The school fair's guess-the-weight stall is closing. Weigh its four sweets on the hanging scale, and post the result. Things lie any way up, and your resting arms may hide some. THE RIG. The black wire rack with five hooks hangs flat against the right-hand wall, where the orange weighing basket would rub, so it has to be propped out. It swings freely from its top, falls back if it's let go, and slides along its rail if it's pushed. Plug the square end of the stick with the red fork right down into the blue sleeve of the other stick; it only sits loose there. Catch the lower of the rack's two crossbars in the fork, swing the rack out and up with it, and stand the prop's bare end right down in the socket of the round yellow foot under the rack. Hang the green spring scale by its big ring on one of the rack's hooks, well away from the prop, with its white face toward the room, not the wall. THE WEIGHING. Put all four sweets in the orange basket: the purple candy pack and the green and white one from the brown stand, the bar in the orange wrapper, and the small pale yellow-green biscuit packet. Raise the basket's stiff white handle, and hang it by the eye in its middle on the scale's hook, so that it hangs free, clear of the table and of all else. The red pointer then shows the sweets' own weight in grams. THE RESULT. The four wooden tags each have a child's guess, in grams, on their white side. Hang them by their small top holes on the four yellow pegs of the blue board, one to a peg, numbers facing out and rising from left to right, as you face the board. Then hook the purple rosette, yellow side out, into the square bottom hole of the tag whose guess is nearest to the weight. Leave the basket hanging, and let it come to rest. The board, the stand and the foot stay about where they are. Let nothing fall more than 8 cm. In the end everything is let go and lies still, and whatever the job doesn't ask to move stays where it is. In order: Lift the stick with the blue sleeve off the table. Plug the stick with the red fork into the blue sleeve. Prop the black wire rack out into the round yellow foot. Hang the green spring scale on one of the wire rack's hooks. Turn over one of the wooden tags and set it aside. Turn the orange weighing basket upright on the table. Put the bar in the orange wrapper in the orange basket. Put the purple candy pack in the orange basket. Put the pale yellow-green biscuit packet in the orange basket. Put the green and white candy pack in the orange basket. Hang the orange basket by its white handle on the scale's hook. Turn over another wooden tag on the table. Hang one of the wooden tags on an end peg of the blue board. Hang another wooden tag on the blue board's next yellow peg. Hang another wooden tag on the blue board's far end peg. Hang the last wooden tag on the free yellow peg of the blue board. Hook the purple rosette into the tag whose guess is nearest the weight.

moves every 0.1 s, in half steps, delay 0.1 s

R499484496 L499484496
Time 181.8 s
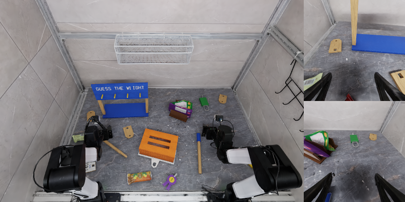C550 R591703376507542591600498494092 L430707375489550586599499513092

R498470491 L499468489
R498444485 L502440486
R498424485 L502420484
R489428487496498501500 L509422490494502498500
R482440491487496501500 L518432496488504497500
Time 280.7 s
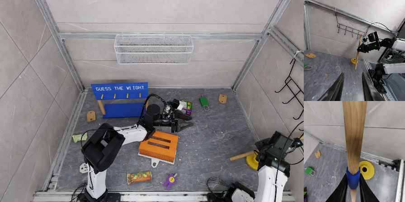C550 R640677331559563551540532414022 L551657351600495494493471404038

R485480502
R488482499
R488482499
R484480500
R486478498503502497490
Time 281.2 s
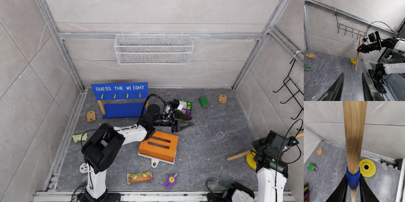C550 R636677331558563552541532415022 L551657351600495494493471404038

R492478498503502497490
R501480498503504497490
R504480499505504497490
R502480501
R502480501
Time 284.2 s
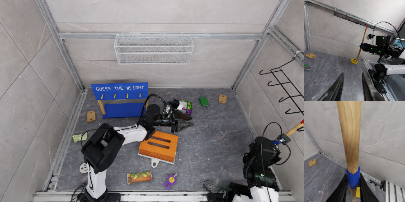C550 R639663327584521549550504413022 L551657351600495494493471404038

R515486514507494481490
R515486514507492483490
R517490513507492483490
R511492513506492487490
R509492515506492487490
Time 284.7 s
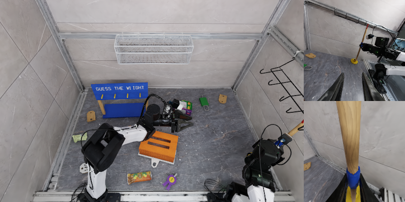C550 R643662327586514549550500413022 L551657351600495494493471404038

R509492515506492487490
R513496512504494486490
R509498513503494488490
R503498513504494493490
R499496512505492495490
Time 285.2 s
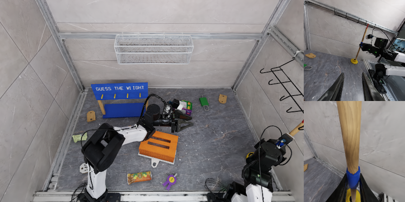C550 R645662328586509549550498413022 L551657351600495494493471404038

R499498510505494495490
R499500510505494497490
R497500510503494497490
R498502508
R498500506
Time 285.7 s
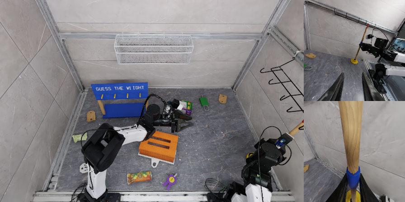C550 R645661329585507551552498414022 L551657351600495494493471404038

hold
hold
hold
hold
hold
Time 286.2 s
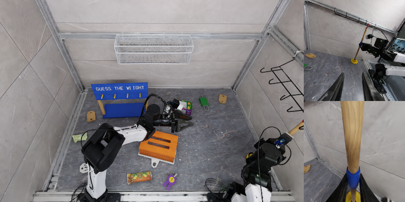C550 R644661329585506552553499415022 L551657351600495494493471404038

R500506500
R498512499499500504490
R501516498
R501516498
R502520499
R502520499503500505490
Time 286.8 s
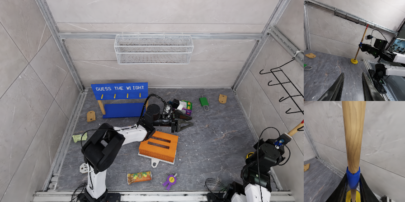C550 R645664329585508552553498415022 L551657351600495494493471404038

R504518499
R504522499
R504530499500502506490
R504534501498500508490
R502536501498500508490
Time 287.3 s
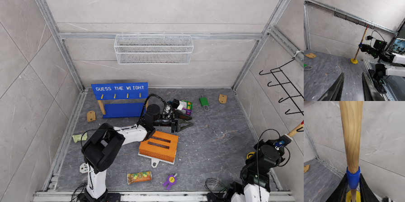C550 R645664329585505552552500415022 L551657351600495494493471404038

R502536501496500509490
R500534500496500509490
R499534502493500511490
R499534502493500511490
R500534500493500511490
R500534500493500511490
R500534500494500509490
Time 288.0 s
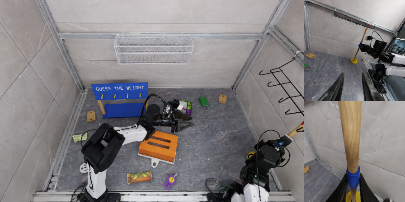C550 R646664329585504552552501415022 L551657351600495494493471404038

R499534502494500509490
R498532501492500508490
R498532501492498508490
R498532501492498508490
R498532501492498508490
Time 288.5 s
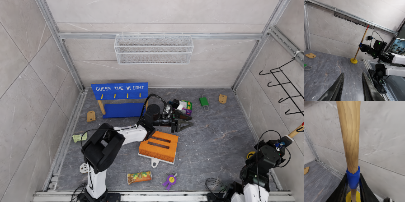C550 R646664329586504551551502414021 L551657351600495494493471404038

R497532503492498508490
R497532503492498508490
R497532503492498508490
R498532501492498508490
R498532501492498508490
R498526501492498508490
R497518503492498508490
R497512503492498508490
R497506503492498508490
R498492501495498503490
R496474499
R498472499
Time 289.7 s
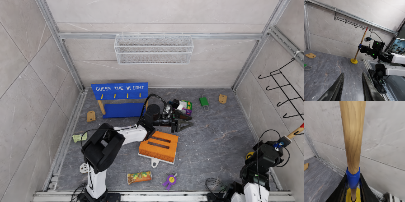C550 R646668329585511551551502414022 L551657351600495494493471404038

R498472499
R496472499
R496474501
R498474499500498494490
R498474499502500494490
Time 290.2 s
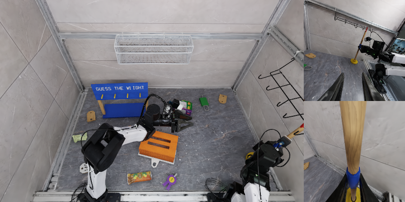C550 R646668329585513552552501415022 L551657351600495494493471404038

R500474500502500492490
R500474500504500493490
R500474500504500493490
R502476501504500493490
R502478501506502493490
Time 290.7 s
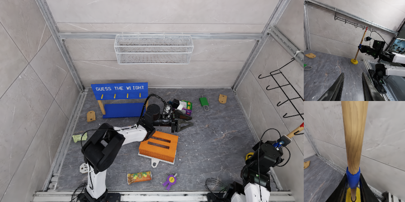C550 R645668329584513553553500415022 L551657351600495494493471404038

R502480499506502493490
R502482499505502495490
R505482497505504495490
R505482497507504496490
R505482497507504496490
R505484497505504495490
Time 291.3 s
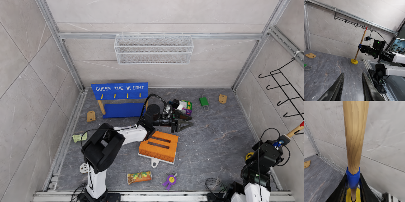C550 R645667329584513553554499416022 L551657351600495494493471404038

R505484497507504496490
R503486497505502497490
R501490498
R500494500
hold
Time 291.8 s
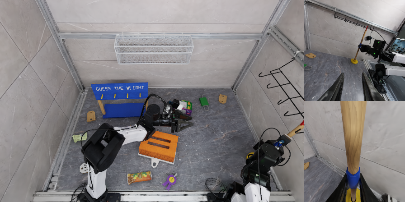C550 R646666329585511552553499415022 L551657351600495494493471404038

hold
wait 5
R498496501
R496490501501498498490
R496486501499498496490
R496488501
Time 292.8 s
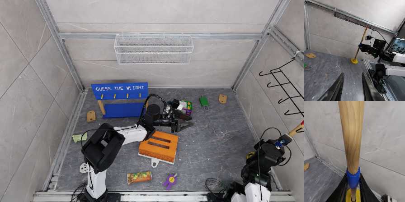C550 R646663329585508552552500415022 L551657351600495494493471404038

R496502501494500498490
R498520501489500501490
R499534502489500503490
R500538500490498506490
R500544500490498506490
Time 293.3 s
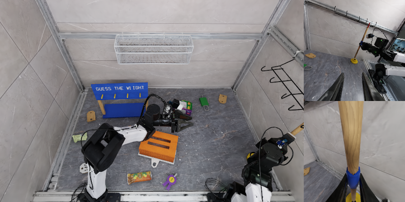C550 R646659329586505551551500414022 L551657351600495494493471404038

R501550502492498506490
R501556504490496508490
R501560504490496508490
R501566504489496510490
R500572506487496511490
R500572506487496511490
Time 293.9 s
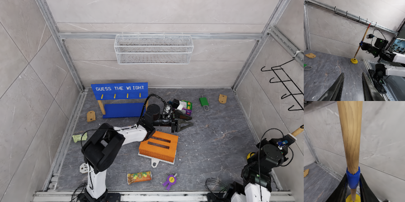C550 R647660328586502550550502414022 L551657351600495494493471404038

R498568506486496513490
R497564505484494512490
R497562505484494512490
R497562505485494510490
R497562505485494510490
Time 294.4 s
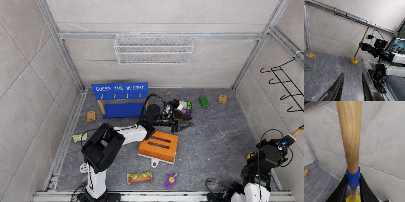C550 R647661328586503551551502414022 L551657351600495494493471404038

R497556505487496511490
R497540503489498510490
R497540503489498510490
R497540503489498510490
R498538501489498510490
R498538501490498508490
R498538501490498508490
R497538503490498508490
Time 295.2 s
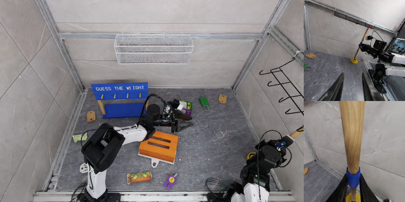C550 R647663328586503551551502414022 L551657351600495494493471404038

R497538503489498510490
R498538501487498509490
R498538501487498509490
R498538501487498509490
R498536501487498509490
R498536501487498509490
R498536501487498509490
R498530501487498509490
R498526501487498509490
R497520503487498509490
R497514503487498509490
R497516503488498507490
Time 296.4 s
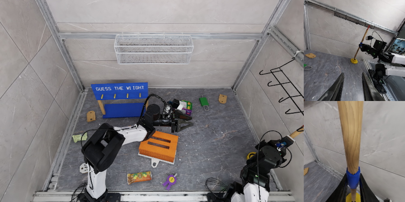C550 R647663328586504551551502414022 L551657351600495494493471404038

R497516503488498507490
R498516501488498505490
R498516501488498505490
R497516503488498505490
R497516503488498505490
R498514501488498505490
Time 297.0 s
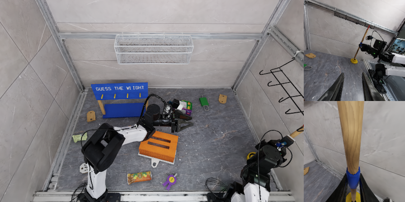C550 R647663329586505552552502414021 L551657351600495494493471404038

R498514501491500504490
R498514499491500504490
R500514500493500502490
R500510500494500500490
R500510500
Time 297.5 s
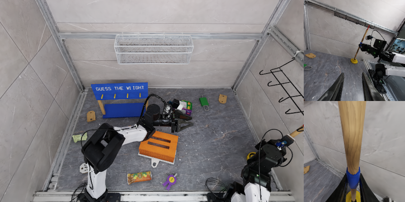C550 R647663329585507552552502415022 L551657351600495494493471404038

R500510500
R500510500
R500510500
R500510500
R500510500
R501510498
R501510498
R501510498
R498504499
R496500499
R496494499494502500490
R496488499
R497486497
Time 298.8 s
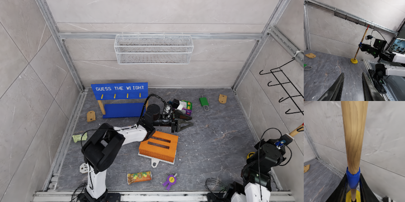C550 R645664329585510552553499415022 L551657351600495494493471404038

R499482496
R504460493512504493490
R506464491512504493490
R508472492514504493490
R510478492514504495490
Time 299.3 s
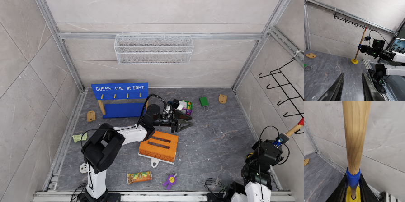C550 R645668330584516553554496416022 L551657351600495494493471404038

R510482492514504495490
R510486492514504495490
R510490494512504495490
R512496495512504495490
R512496495512504495490
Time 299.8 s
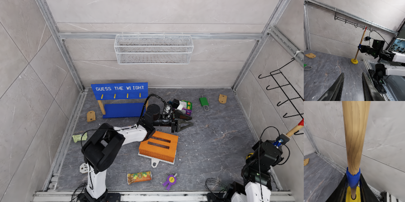C550 R645668330584516553554497416022 L551657351600495494493471404038

R510496494511504497490
R507496496509504498490
R507496496509504498490
R507496496509504498490
R508496494509504498490
R507496496509504498490
R507496496509504498490
R507496496509504498490
R507496496509504498490
R507496496509504498490
R507496496509504498490
R507496496509504498490
R507496496509504498490
R508496494509504498526
R507496496509504498526
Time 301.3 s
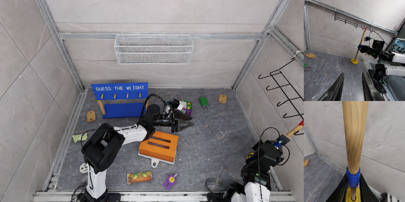C550 R646669330584515552553497416024 L551657351600495494493471404038

R507494496509504498522
R513430499528504487500
R515394506543504478500
R513396507541504478500
R509402513539502479500
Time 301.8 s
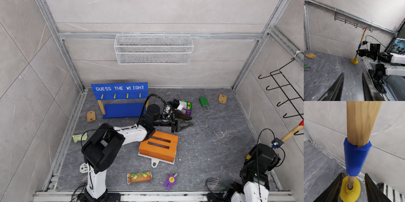C550 R645679328583527550554491416046 L551657351600495494493471404038

R509416513534502482500
R508432508527502484500
R507448506522502487500
R496450499517502490500
R485450494512500493500
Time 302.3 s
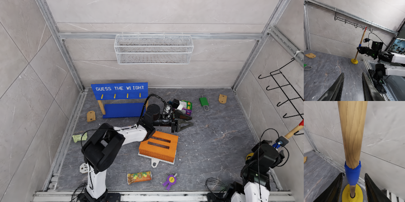C550 R646671329584517552553497415046 L551657351600495494493471404038

R475446485510500494500
R466456481
R458458472
R451462466490504506500
R450474464486506507527
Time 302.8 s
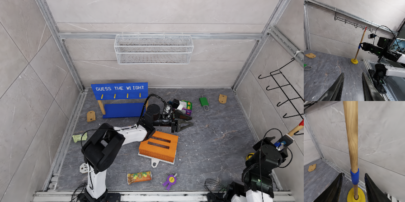C550 R638656327582508556556504417046 L551657351600495494493471404038

R454488461484508504527
R458494470477506500514
R460490481472502497500
R467480508468496496500
R474484535462492494500
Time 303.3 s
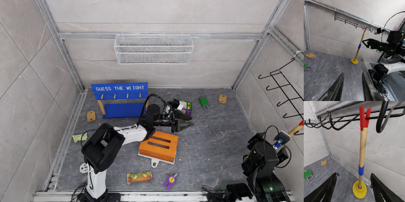C550 R625646326576512564564501423073 L551657351600495494493471404038

R482500543462492494500
R476506558462484496500
R471506569465476501500
R471504571467476501500
R467510578466472503500
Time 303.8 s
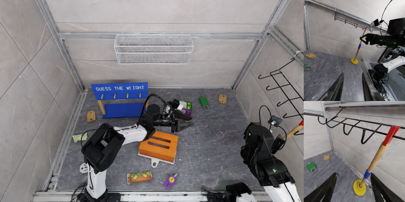C550 R622642337572523566569488429073 L551657351600495494493471404038

R464516581465470505500
R465518578467470506500
R463522579469468506500
R462528581469468508500
R462530583469468508500
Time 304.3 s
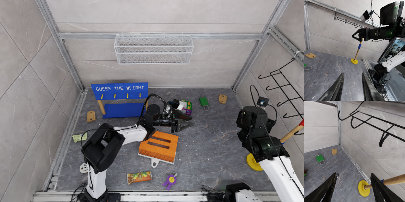C550 R616643354560538570580479443073 L551657351600495494493471404038

R462530583470468511500
R460534580470468511500
R460540580470468511500
R469534554477476508500
R472540552477476508500
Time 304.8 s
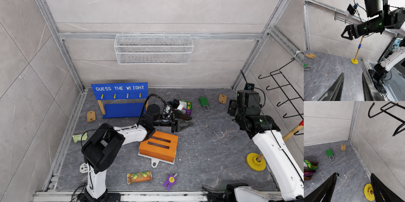C550 R610647370546552572589478459073 L551657351600495494493471404038

R471542556477476510500
R468546572474472512500
R473544555479476511500
R472550551479476511500
R472550552478476513500
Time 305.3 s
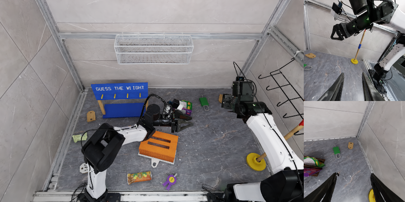C550 R606653382534563570594481471073 L551657351600495494493471404038

R468554568477474515500
R474552551480478511500
R474560545478476513500
R473560547479476515500
R472562561479474517500
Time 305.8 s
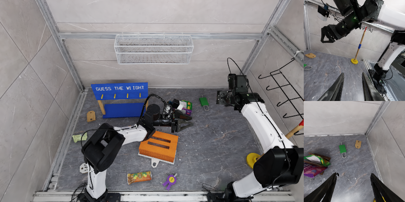C550 R602660394521571567598487483073 L551657351600495494493471404038

R476558543480478513500
R475566539480480513500
R477566541482480514500
R477572554482480514500
R482564539482482512500
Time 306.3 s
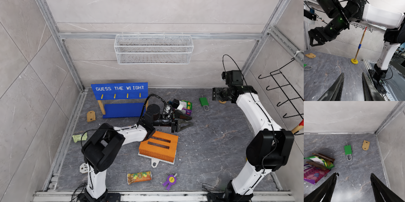C550 R599669406509577563600494492073 L551657351600495494493471404038

R484570537483484510500
R484570537485486509500
R487574550488486507500
R488568536488488505500
R490572537488490505500
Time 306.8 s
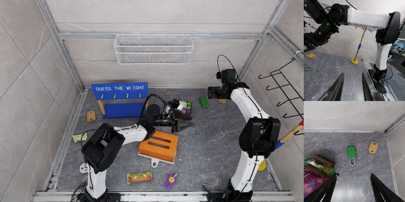C550 R597681415503582557600498498073 L551657351600495494493471404038

R492568539491490504500
R491574551491490504500
R493568535491492504500
R492576531491492504500
R492574529491492504500
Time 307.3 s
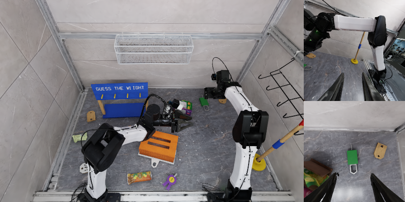C550 R597692422501584554600500499073 L551657351600495494493471404038

R493570535495492503500
R492570531495492503500
R492564521493492502500
R491552518495492503500
R489540518497492503500
